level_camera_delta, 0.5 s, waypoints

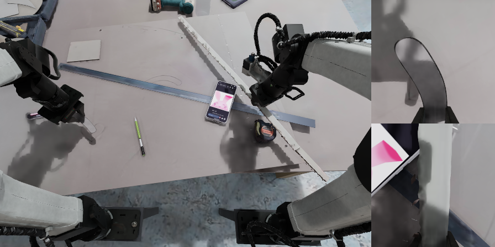R 222 502 296, -8 99 13, 87 1 49, 21. L -338 496 241, 0 100 2, 48 -1 88, 19. Camera 564, -1 92 40, 100 2 0

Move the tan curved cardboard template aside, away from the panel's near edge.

R645483516506498501479 L497500544497499499481
